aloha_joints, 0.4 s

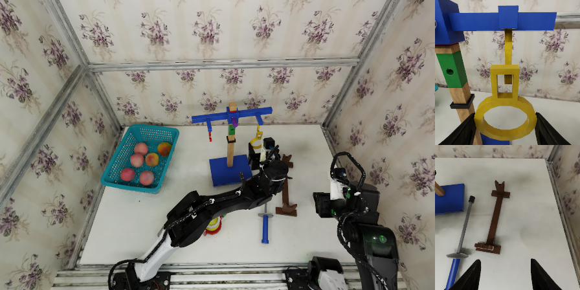R joints -10 38 53 -57 -6 -6, 210 -321 241, 75 -1 -66, -1 -100 0, 53. L joints -61 134 109 27 -70 1, 417 -130 255, 99 16 0, 16 -99 0, 63. Camera -113 27 923, 63 0 -78, -2 -100 -1
[-1.066, 2.342, 1.895, 0.470, -1.227, 0.009, 0.67, -0.171, 0.669, 0.918, -0.996, -0.104, -0.099, 0.57]

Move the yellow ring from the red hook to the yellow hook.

[-1.061, 2.353, 1.917, 0.461, -1.211, 0.009, 0.56, -0.171, 0.669, 0.918, -0.996, -0.104, -0.099, 0.57]
